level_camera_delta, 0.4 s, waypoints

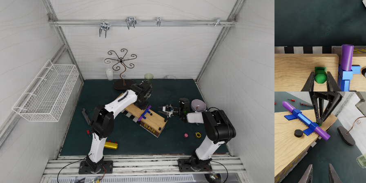R 179 782 485, -91 29 29, 13 -47 87, 27. L 41 755 493, 16 96 22, 79 1 -61, 21. Camera 887, 1 76 65, 100 -1 0

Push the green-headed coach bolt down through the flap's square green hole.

R500500500500500500501 L500501500501500500511
